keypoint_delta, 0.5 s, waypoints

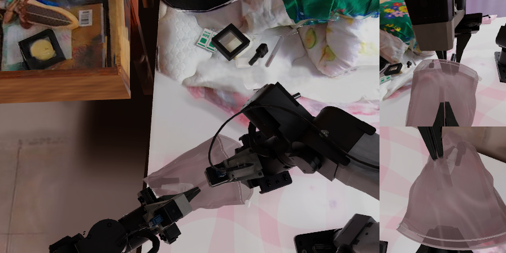R 96 676 114, -40 91 -10, -33 -4 94, 26. L 7 667 76, 83 16 53, 51 15 -85, 3. Camera 815, 0 96 29, 100 0 0

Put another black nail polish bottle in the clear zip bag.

R498503496490497519506500470 L500500500498500503503501495
